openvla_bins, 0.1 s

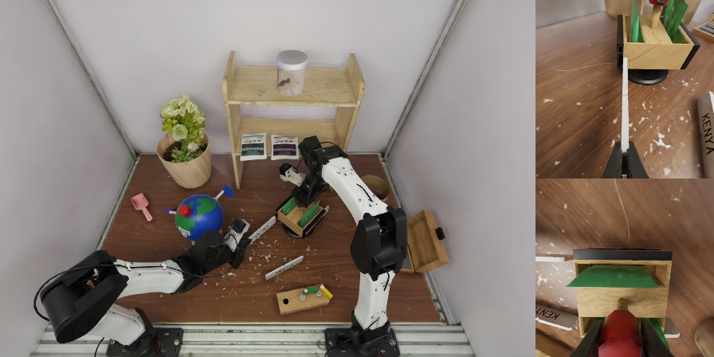R 116 73 891, -17 52 84, 68 -55 48, 32. L -66 204 870, 63 -18 75, 71 52 -47, 6. Camera 883, 0 -64 -77

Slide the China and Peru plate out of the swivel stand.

128 128 128 128 127 128 129 130 131 125 121 130 131 0
